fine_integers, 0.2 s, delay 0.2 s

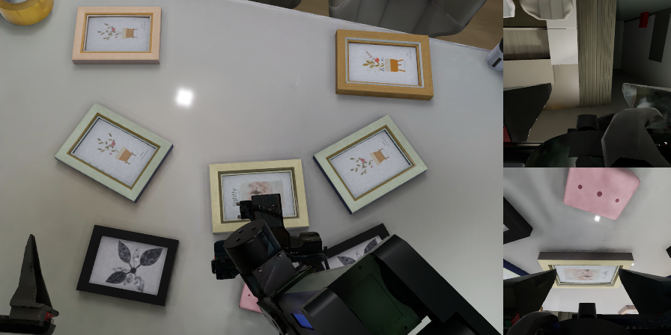R 313 -62 63, 52 6 -85, -12 99 0, 84. L 247 240 343, 100 -4 -8, 4 100 1, 84. Camera 153 -13 846, 35 -3 -94, 2 -100 4
31268,-6217,6308,-1535,25909,446,8380,24659,23988,34261,429,16504,-211,8380

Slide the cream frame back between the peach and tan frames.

31527,-6324,4559,-1447,25901,263,8380,24660,23987,34263,430,16504,-211,8380
